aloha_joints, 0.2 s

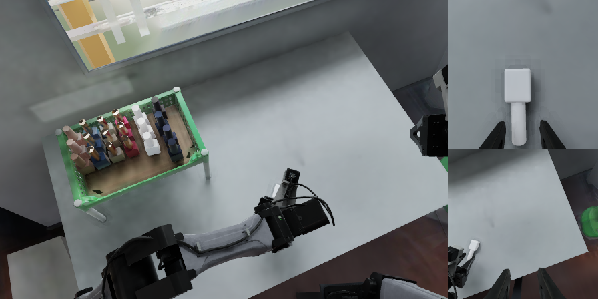R joints -14 78 100 -84 -6 -11, 283 -355 321, 48 1 -88, 0 -100 -2, 32. L joints -71 124 89 -35 -22 -46, 222 -121 37, 46 -17 -87, -36 -93 -1, 38. Camera 31 23 878, 39 -2 -92, -5 -100 0
[-1.234, 2.159, 1.550, -0.606, -0.375, -0.802, 0.42, -0.236, 1.353, 1.746, -1.463, -0.111, -0.196, 0.35]

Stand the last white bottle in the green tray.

[-1.223, 2.173, 1.514, -0.543, -0.375, -0.800, 0.42, -0.236, 1.353, 1.746, -1.463, -0.111, -0.196, 0.35]
